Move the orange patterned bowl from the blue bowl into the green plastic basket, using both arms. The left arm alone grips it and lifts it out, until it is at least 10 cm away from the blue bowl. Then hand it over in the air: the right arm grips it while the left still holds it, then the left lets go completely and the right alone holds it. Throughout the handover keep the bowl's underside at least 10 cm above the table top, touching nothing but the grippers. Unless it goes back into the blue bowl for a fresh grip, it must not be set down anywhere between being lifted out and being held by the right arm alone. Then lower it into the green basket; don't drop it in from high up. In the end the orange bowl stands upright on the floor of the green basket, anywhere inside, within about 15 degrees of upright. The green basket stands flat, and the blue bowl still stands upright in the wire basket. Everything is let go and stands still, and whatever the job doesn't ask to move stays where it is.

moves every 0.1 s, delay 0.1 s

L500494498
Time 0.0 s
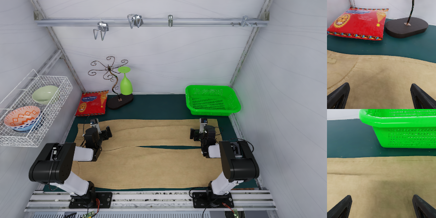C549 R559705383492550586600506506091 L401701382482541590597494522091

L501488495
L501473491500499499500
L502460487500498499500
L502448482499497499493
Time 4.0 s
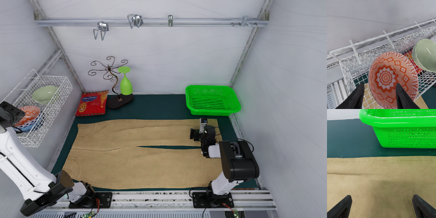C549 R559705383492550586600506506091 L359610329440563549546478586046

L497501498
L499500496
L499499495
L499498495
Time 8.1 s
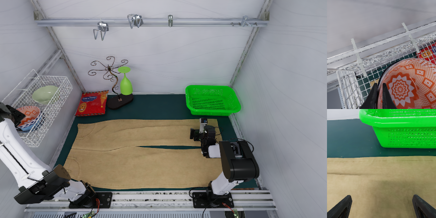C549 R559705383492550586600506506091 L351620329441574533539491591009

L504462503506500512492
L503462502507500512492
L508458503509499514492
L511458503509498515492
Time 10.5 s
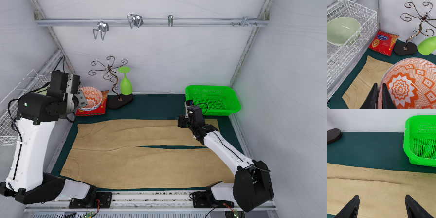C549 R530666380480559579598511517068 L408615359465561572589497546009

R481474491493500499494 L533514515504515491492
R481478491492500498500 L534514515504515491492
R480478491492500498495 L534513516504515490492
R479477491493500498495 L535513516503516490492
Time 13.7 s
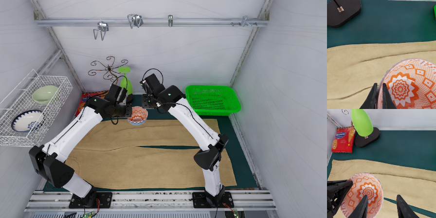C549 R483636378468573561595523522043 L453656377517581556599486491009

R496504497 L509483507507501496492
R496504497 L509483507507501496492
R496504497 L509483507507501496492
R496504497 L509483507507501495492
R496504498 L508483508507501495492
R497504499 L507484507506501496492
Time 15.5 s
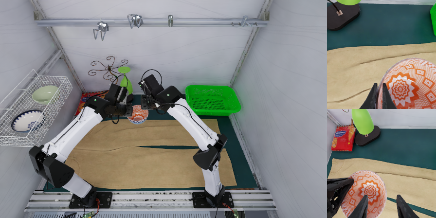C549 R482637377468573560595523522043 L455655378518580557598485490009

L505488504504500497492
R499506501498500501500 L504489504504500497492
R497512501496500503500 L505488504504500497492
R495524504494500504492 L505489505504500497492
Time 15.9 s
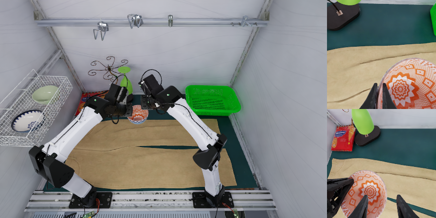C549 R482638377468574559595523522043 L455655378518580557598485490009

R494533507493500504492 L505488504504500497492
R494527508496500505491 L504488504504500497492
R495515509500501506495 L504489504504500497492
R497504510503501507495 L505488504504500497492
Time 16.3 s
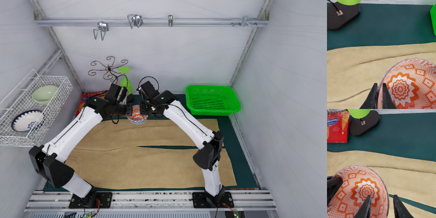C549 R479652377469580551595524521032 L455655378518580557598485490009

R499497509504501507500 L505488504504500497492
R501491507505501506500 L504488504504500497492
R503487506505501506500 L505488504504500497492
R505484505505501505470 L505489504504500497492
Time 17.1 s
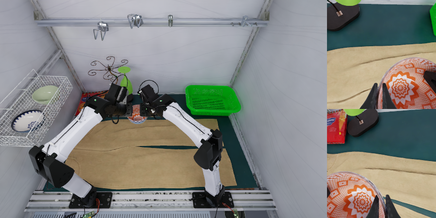C549 R479657380468579552595526520011 L455654378518580558598485489008

R504484502504500504490 L504489504504500497493
R504484502504500504490 L504489504504500497493
R504484502504500504490 L504489504504500497493
R503484501504500504490 L504489504504500497493
R503484501504500504490 L504490504504500497493
R502485501503500504490 L503490504504500497535
R502486501503500504490 L502492504503499497535
R502487501503500504490 L501494502502499498525
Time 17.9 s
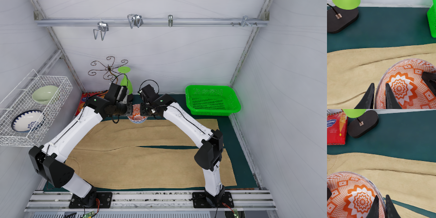C549 R479656380468579553595526520011 L456651380521576561598483488041

R501487500503500504490 L498502497
R501486501503500504490 L496507494497499502500
R501483501504500504490 L495508493496500502500
R501483501504500505490 L495508493496500502500
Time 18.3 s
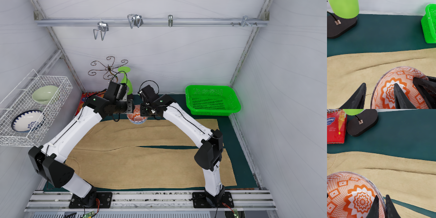C549 R479657380468579552595525520011 L457650381522574563597481488042

R501483502504500505490 L495503490496500502500
R501483502504500505490 L494497488496500502500
R506482505504501505490 L492484482496499503500
R512482508504502505490 L489476476495499503500
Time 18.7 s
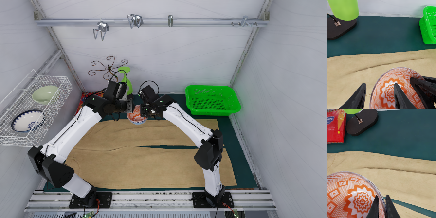C549 R479658380468580552595525519011 L457645381524573565597480487042

R511482507504501505490 L489487477493499504500
R521482513505503505490 L485492473492499506500
R529482517506505505490 L481495469489499507500
R527481516506504505490 L482496471490499507500
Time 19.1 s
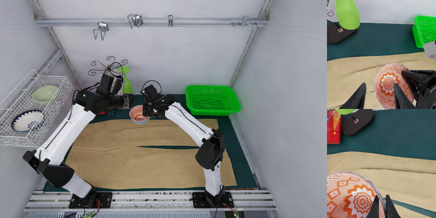C549 R483659381470581551595525516011 L457635377525571566597478486042

R530481520507505505490 L482498473491499506500
R531481522508504505490 L482510475489499507500
R534483522507505504490 L481512476489499507500
R537483524507505504490 L483509478491499506500
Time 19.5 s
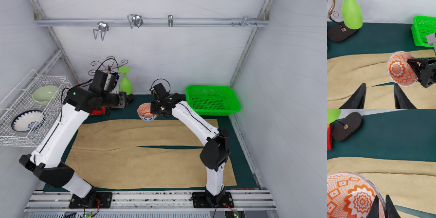C549 R496661387475581553597524509011 L454629372525572565597479487042

R537483525508505504490 L485508480492500505500
R536484523508505504490 L485509482493500505500
R535484523508505503490 L486509484493499505500
R535483524508505503490 L487510485493499505500
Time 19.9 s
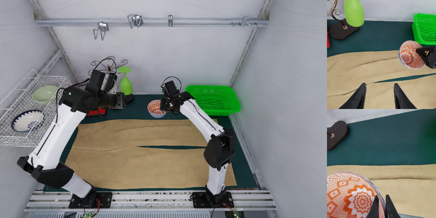C549 R509663394481581556597523500011 L452627370524572565597479487042

R535482524508504503490 L488510487493500505500
R536484524508504503490 L488512488493500505500
R537486524508504503490 L489513489493500505500
R535488523507504503490 L490514490494500505500
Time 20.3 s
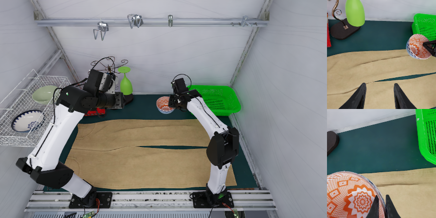C549 R522663401485580558597523493011 L452626369524573564597479487042

R535488524507504502490 L490513490494500505500
R535489525507505502490 L490514490494500505500
R534491526507504502490 L490514490494500505500
R535493528507505501490 L490514490494500505500
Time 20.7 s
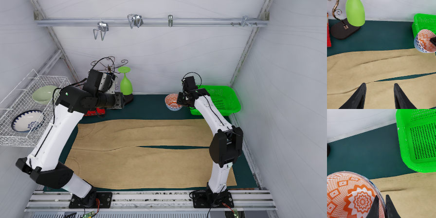C549 R533663405489579560596523487011 L452626369524572565597479487042

R536496530506505501490 L491515491493500505500
R534496531506504501490 L491515491493500505500
R535493532507504501490 L491516491493500505500
R536490532508504501490 L491515491493500505500
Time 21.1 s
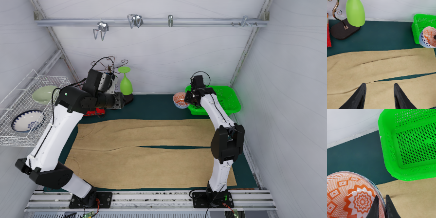C549 R547666412495579561595522479011 L452626369525572565597479487042

R535489531508504501490 L491515491493500505500
R536489531508505500490 L491516491493500505500
R536490532507505500490 L491515491493499505500
R535491531507504500490 L491515491493499506500
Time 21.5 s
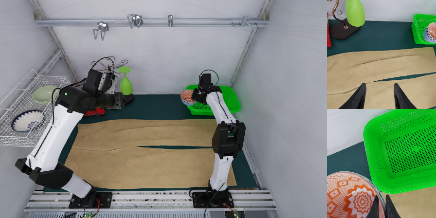C549 R558667418499578562594522473011 L452626369525572565597479487042

R537492530507505500490 L491516491493499506500
R539495528506505500490 L491515492493499505500
R538494527506505500490 L491515492493499505500
R535494526505504500490 L491515492493499505500
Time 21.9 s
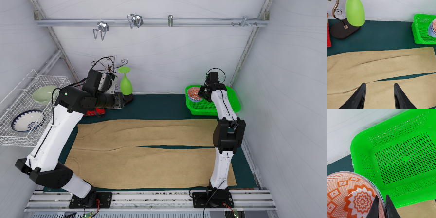C549 R572669427505577564591523466011 L452626369525572565597479487042

R530494522505503500490 L491515492493499505500
R524494518504502500490 L491516492493499505500
R519495514503501500490 L491516492493499505500
R513494511503500500490 L492514493494500505500
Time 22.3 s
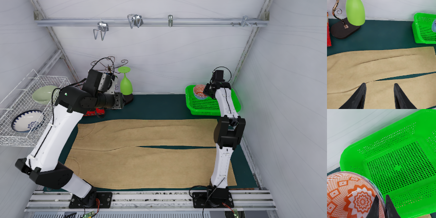C549 R580669432509576565590522462011 L451626368524573564597479487042

R512494510503500500490 L492513494495500505500
R511494508503500500490 L492513494495499505500
R511493509503501500490 L492513494495499505500
R512494509503501500490 L492513494495499505500
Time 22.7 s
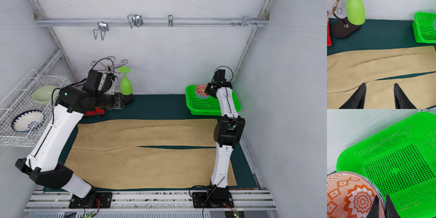C549 R583670433510576564589522460011 L451626368524573564597479487042

R511494509503501500490 L492513494495499505500
R512494508503501500490 L492513494495499505500
R512495508503501500490 L493512495495500504500
R510494507503500500490 L495509496496500503500
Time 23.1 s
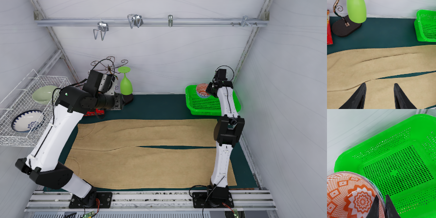C549 R585670434510576564589522460011 L450628367523575562597481488042

R508494506503500500490 L496504498
R505493505504500500490 L498503499
R504493505504499500490 L499502500
R504493505504499500490
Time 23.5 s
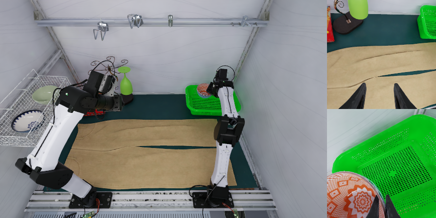C549 R586670435511576564588522459011 L449629366521577560598482488042

R504493505504499500490
R504493505504499500490
R504493505504499500490
R504493505504500500490
R502494504503500500490
R500495503
R499496502
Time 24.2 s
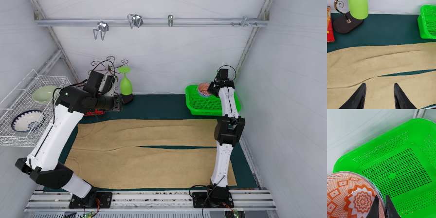C549 R587669436511575565588523459011 L449629366521577560598483488042

R499496502
R499496502
R499496502
R499496502
R499496502
R499496502
R499496502
R499496502
R499496502
R499497502
R499497501
hold
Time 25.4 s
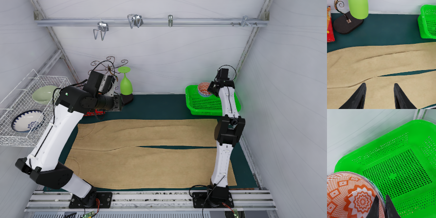C549 R587669436511574566588523460011 L449629366521577560598483488042

hold
R502505503
R504510505500501500490
R510523509499503500490
R515536513498504500490
R520548515497506501490
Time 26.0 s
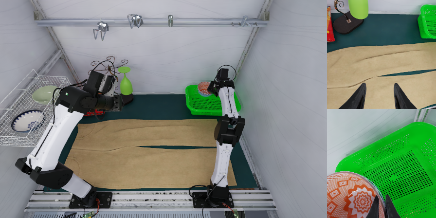C549 R588670438511573567588524460011 L449629366521577560598483488042

R522552514496507501490
R519542511497507501490
R515540509496506501490
R513539509496505500490
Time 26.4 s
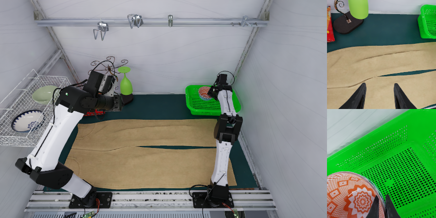C549 R593686442512577563586523455011 L449629366521577560598483488042

R510527507498505500490
R509528504497505500490
R509528502495504501490
R508528502495504501490
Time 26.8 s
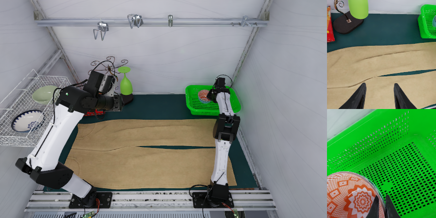C549 R594694444512578561586523454011 L449630367521577560598483488042

R507530499494504501490
R505529493492503501490
R504525493492503501490
R505519494494503501490
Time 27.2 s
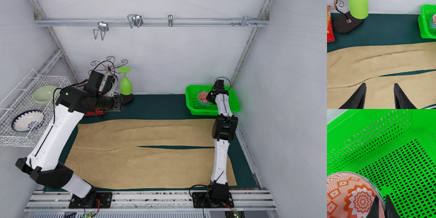C549 R594701446512580558585522453011 L449630367521577560598483488042

R504517493494503501490
R504516492494503501490
R504515492494503500490
R504514492494503500490
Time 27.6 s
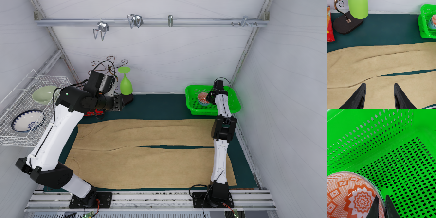C549 R594703446512581558585522452011 L449630366521577560598483488042

R504513492495503500490
R504511492495503500531
R504511492495503500531
R504511492495503500524
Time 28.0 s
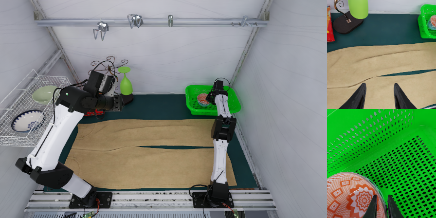C549 R594703446512581557585522452029 L449630366521577560598483488042

R504513491495503500500
R504517489494503500500
R504518489493502500500
R503511486493502500500
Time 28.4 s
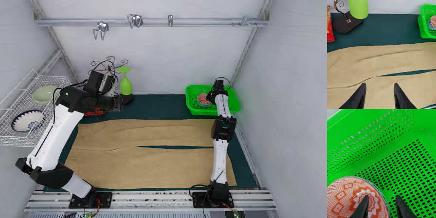C549 R595702447512580559585522452041 L449630366521577560598483488042

R503502485493502500500
R502489482493502500500
R501475478493502500500
R501462471494502500500
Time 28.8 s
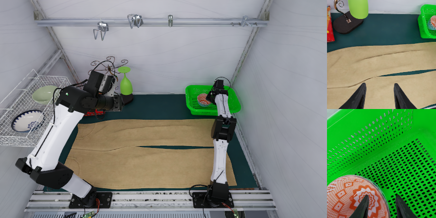C549 R594698446512580559585523452041 L449630366521577560598483488042

R500457462492502500500
R501458456492502500500
R502459456493502500500
R503474460492502500500
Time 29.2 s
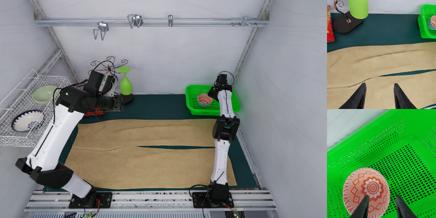C549 R594685441512580559585523452041 L449630366521577560598483488042

R503486468492502501500
R502501474491502501500
R501510476490501501500
R501511478490501501500
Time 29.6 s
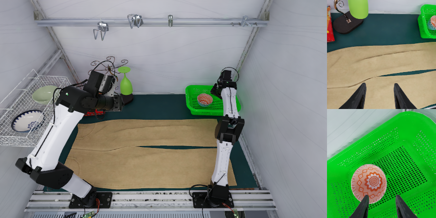C549 R594677436513579559584523452041 L449630366521577560598483488042

R501506480492501500500
R501503482493501500500
R501503483493501500500
R501503483493501500500
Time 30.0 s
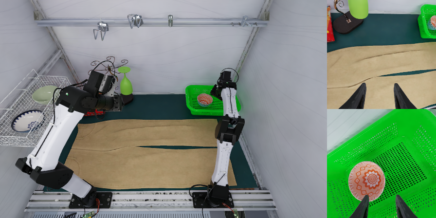C549 R594678435512580558584522451041 L449630366521577560598483488042

R501502483494501500500
R501502484494501500500
R502502485494501500500
R502502485494501500500
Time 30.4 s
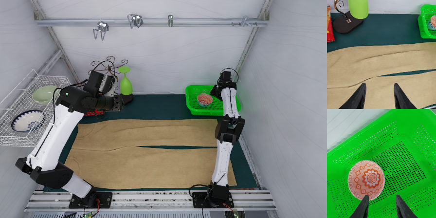C549 R594678435512581558584522451041 L449630366521577560598483488042

R502501485494501500500
R502501485495501500500
R502501486495501500500
R502503486495501500500
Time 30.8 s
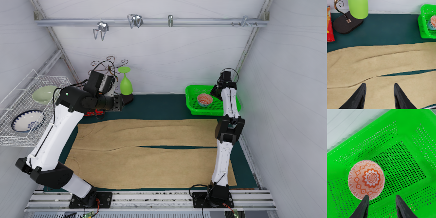C549 R594678434512581557584522451041 L449630366521577560598483488042

R502502486495501500500
R501502486495501500500
R502501486495501500500
R502502486495501500500
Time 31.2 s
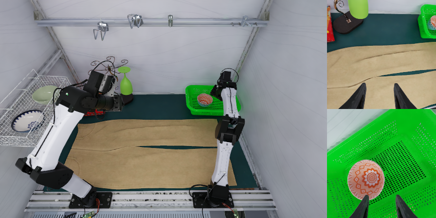C549 R594678434512581557584522451041 L449630366521577560598483488042

R502502486495501500500
R501501486495501500500
R501502486495501500500
R502502486495501500500
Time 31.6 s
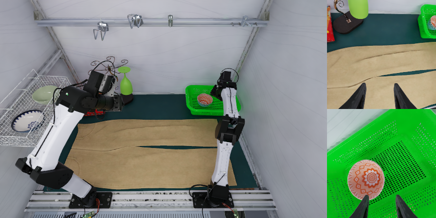C549 R594678434512581557584522451041 L449630366521577560598483488042

R502502486495501500500
R501501486495501500500
R502501486495501500500
R502502486495501500500
